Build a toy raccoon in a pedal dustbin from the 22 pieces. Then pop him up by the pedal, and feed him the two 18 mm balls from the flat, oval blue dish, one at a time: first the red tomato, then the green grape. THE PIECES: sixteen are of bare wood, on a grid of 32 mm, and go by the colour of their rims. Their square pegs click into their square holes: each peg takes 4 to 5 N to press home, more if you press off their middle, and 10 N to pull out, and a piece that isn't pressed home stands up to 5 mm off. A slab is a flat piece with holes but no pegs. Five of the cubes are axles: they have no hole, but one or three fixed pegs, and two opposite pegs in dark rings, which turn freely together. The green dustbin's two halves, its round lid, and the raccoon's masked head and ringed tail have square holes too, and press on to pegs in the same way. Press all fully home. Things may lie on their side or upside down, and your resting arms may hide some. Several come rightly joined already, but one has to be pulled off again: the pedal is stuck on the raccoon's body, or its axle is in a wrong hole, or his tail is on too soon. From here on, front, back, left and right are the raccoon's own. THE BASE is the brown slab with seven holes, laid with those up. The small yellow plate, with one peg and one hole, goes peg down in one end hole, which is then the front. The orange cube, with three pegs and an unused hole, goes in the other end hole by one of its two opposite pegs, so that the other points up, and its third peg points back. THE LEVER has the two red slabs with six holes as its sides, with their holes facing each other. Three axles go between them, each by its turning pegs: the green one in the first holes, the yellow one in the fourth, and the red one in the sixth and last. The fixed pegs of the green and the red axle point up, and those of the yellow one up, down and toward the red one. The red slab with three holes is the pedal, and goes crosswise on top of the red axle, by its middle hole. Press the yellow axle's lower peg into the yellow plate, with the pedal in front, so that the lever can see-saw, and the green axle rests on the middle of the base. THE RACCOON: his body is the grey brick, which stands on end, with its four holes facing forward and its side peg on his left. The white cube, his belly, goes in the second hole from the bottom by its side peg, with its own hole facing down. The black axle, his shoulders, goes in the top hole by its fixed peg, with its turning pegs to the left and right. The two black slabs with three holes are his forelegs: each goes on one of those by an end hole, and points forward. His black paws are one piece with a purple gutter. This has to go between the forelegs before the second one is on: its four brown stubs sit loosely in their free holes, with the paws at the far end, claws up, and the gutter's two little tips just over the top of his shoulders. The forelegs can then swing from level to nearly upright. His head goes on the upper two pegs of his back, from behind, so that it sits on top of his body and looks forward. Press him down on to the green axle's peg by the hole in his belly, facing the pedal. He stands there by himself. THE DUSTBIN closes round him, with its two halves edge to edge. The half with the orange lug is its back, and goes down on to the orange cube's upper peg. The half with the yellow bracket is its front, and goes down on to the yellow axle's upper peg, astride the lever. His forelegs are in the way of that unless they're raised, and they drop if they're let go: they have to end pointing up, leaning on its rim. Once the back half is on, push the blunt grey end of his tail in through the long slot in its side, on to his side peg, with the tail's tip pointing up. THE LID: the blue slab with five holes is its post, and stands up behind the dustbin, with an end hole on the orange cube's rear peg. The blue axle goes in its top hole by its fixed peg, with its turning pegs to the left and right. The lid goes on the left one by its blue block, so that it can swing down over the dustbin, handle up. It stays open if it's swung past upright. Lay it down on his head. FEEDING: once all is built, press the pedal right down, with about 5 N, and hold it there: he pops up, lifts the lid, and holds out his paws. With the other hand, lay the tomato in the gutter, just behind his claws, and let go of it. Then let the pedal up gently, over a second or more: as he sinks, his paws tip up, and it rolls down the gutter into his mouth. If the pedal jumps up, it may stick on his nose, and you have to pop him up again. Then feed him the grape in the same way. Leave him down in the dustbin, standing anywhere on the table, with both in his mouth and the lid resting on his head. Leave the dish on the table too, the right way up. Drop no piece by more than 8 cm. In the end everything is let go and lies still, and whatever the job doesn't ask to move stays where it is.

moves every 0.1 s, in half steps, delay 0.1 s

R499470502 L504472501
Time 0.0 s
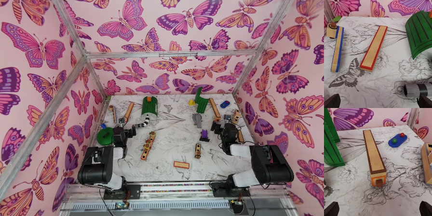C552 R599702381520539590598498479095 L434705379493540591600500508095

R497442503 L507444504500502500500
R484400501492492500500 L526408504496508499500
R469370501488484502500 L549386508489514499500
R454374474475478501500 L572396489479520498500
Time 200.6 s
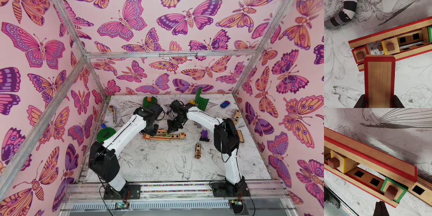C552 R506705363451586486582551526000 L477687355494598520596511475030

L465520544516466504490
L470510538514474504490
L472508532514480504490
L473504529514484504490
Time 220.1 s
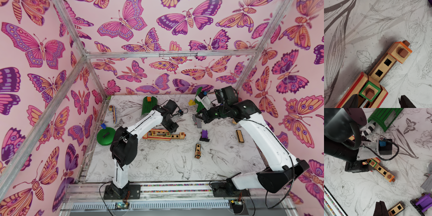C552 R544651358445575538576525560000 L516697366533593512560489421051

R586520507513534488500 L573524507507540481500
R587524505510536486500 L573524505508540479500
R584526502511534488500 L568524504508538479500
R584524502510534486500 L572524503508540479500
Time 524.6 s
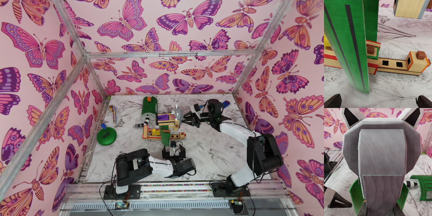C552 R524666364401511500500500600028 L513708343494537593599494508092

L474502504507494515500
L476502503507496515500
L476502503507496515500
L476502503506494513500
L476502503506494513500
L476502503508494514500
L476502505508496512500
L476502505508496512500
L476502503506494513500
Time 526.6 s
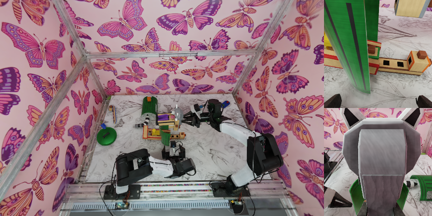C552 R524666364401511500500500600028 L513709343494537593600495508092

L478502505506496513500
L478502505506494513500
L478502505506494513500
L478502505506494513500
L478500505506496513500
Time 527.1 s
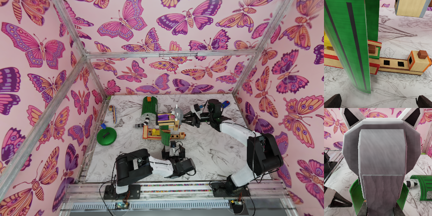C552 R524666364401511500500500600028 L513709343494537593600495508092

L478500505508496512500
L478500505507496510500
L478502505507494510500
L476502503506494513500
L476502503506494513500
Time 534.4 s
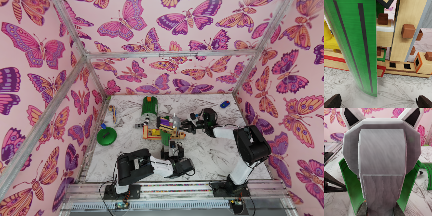C552 R522685364401511500500500600028 L510709343490533594599499510092

R496500499 L485500500504498507500
R496500499 L485498500504498507500
R496500499 L485498500504498507500
R496502499 L485498500503498510500
R496502499 L485498500503498510500
L485498500504498507500
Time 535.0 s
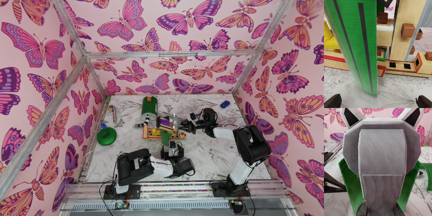C552 R522685364401511500500500600028 L510709343490533594599499510092

L486498502504498507500
L486498502504498507500
L485498500504498507500
L485498500503498510500
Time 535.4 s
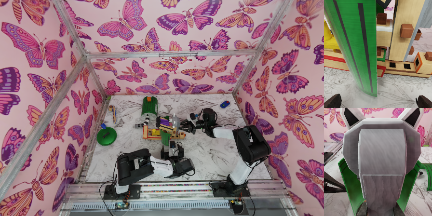C552 R521685364401511500500499600028 L510709343491533594599499510092

L485498500503498510500
L485498500505496509500
L485498500504498507500
L486498502504498507500
L488498502504498507500
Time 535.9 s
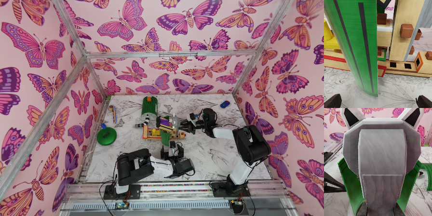C552 R521685364401511500500499600028 L510709343490533594599500510092

L486498502504498507500
R498506501 L486498502504498507500
R498510501 L486498502504498507500
R496514499 L485500500502498508500
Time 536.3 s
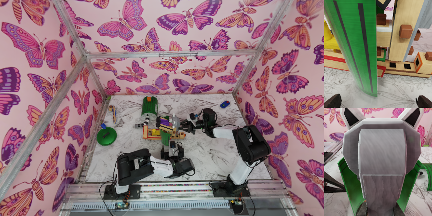C552 R521686364401511500500499600028 L510709343490533594599499510092

R496516499 L485500500502498508500
R494514500 L485500500502496508500
R496508501 L485500500502496508500
L485498500504498507500
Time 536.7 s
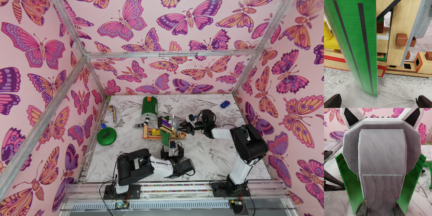C552 R520689363401512500500500600028 L510709343490533594599500510092

L488498502504498507500
R501496502 L490498501504498505500
L488498502504498507500
L488498502504498507500
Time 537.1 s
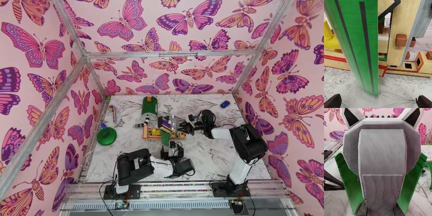C552 R520689363401511500500500600028 L510709343490534594599500511092

L488498502504498507500
L488498502504498507500
L488498502504498507500
L488498502504498505500
L492498500
L494498502
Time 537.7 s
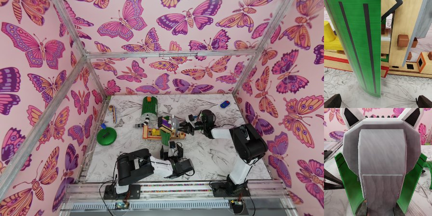C552 R520689363401511500500500600028 L509709343489532594599502511092

hold
hold
hold
hold
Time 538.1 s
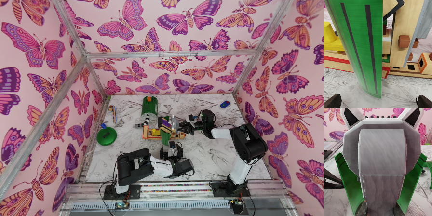C552 R520689363401511500500500600028 L508709344489532594599502511092

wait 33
L505502496
L511502495497502497500
L511502495
L511502495
L511500495
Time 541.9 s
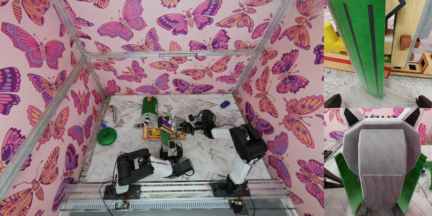C552 R520689363401511500500500600028 L508709344488532594599503511092

L511500495
L511500496
L511500496
L511500496
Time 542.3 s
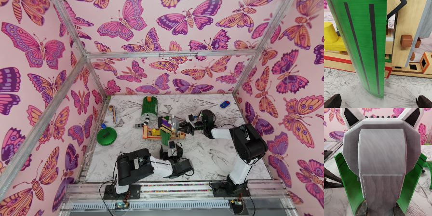C552 R520689363401511500500500600028 L508709343488532594599503512092

L513500496
L513500496
L513500496
L513500496
L513500496
L511500496
L510502497
L510502497
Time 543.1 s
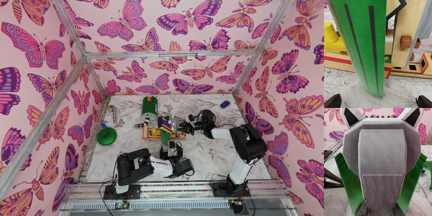C552 R520689363401511500500500600028 L508709344488532594599502512092

L510502497
L510502497
L510502497
L510502497
L510502497
L510502497
L510502497
L507502496
L503504497
L501504498
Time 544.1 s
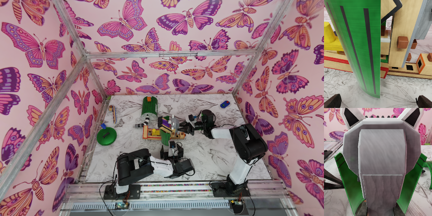C552 R520689363401511500500500600028 L509708343489532594599501511092

L499504498
L499504498
L502504499
R501502502 L500504500
R501506502
R501510502
R499514502499500498490
R499516502
R499520502
R499524502495500497490
R499524502
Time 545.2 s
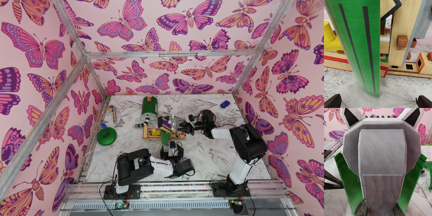C552 R520689363401511500500499600028 L509709343489533594599501511092

R501524502
R501524502
R499524502
R498524501495500497490
R498524501
R501524502495500497490
R501524502495500497490
R501524502495500497490
R498524501493500498490
R498522501493500498490
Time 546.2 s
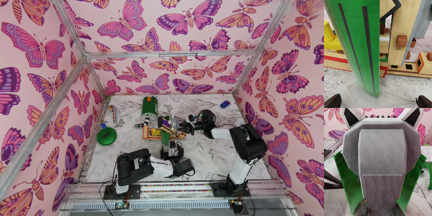C552 R520689364401511500500498600028 L509709343489533594599500511092

R500524500493500498490
R501524502493500498490
R501524502493500498490
R498524501493500498490
R498524501493500498490
R498524501493500498490
R501524502493500498490
R501524502493500498490
R500520500
R500514500
R500514500
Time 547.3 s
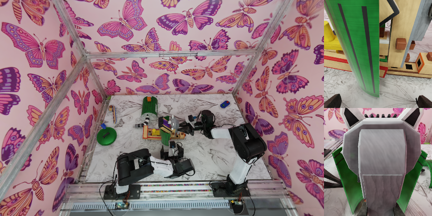C552 R520690364401512500500499600028 L509709343489533594599501511092

R500514500
R500514500
R500514500
R500514500
R500514500
R499514498
R501514498495504497490
R501518498493504498490
R503522497491504497490
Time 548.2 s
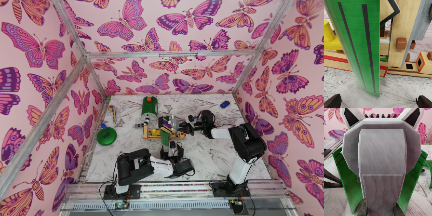C552 R520690364401512500500499600028 L509709343489533594599501511092

R504526499490506495490
R504526499490504495490
R503522497490504495490
R503522497491504497490
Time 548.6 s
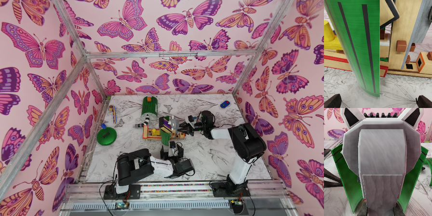C552 R520691364401512501501500600028 L509709343489533594599501511092

R503522497491504497490
R503522497491504497490
R501522498490504495490
R501522498490504495490
R501522498490504495490
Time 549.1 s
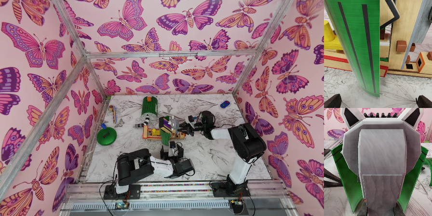C552 R520691363401512501501500600028 L509709343489533594599501511092

R504522499490504495490
R504522499490504495490
R503522497490504495490
R501522498490504495490
R501522498490504495490
R504522499490504495490
R503522497490504495490
R503522497490504495490
R501522498490504495490
R503522497490504495490
R504522499490504495490
R504522499490504495490
R501522498490504495490
R501522498490502495490
R501522498490504495490
R504522499490504495490
R504522499490504495490
R504522499490504495490
R501522498490504495490
R501522498490502495490
R501520498490502495490
R501520498490504495490
R502520499491504497490
R502520499491504497490
R502522499490504495490
R502526499492502494490
R503538497487504491490
R505552496481506487490
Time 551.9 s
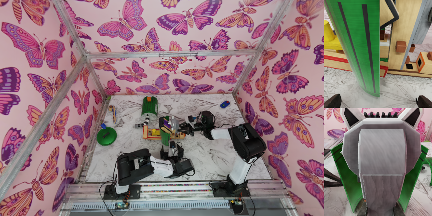C552 R520692363401512501501500600028 L509709343489533594599501511092

R506564494476508484490
R508576493471510482490
R510584491466510479490
R511594488461512476490
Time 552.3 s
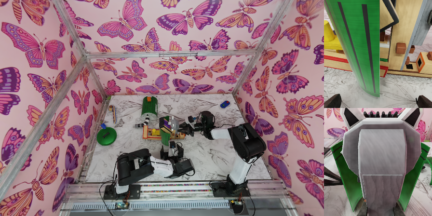C552 R520692363401513501501500600028 L509709343489533594599501511092

R512592490462512478490
R512590490462512478490
R512588490462514478490
R512586490462514478490
